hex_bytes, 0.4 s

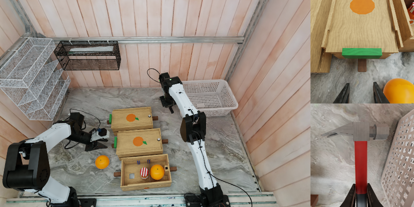R 88 795 636, 6 97 22, 95 -13 29, 17. L -260 802 385, 71 71 6, 9 -1 -100, 33. Camera 882, 0 77 63, 100 0 0

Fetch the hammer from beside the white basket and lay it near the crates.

6A384A5E98E17B255BFFF800800800800800800A26
